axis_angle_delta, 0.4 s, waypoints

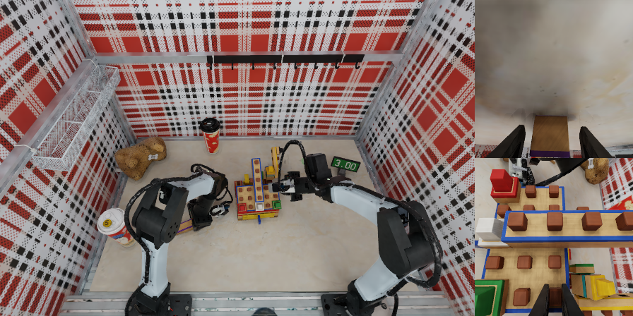R 365 -83 142, 32 74 -59, 84 7 54, 13. L 283 224 22, -14 38 -92, -94 -34 0, 53. Camera -122 57 899, 64 0 -77, -1 -100 -1

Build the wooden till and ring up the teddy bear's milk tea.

right rotation: -0.35 -0.87 0.34 0.1; gripper: 0.0
left position: 0.0 0.1 0.0; rotation: 1.00 -0.02 -0.05 0.2; gripper: 1.7
